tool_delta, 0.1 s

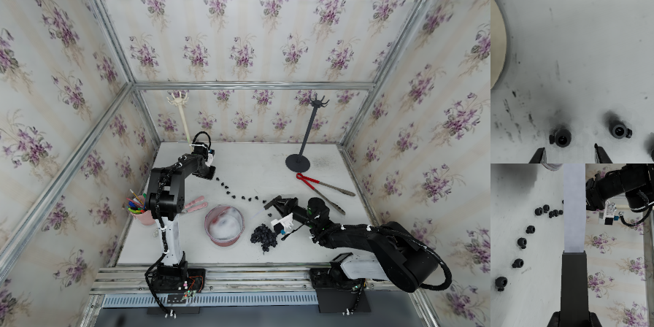R 137 745 422, -78 23 59, -17 -97 15, 17. L -179 829 630, 11 91 40, 96 1 -28, 35. Camera 874, 1 76 65, 100 -1 0

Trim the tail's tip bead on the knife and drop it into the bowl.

R500498501501500501483 L499500500500500500499
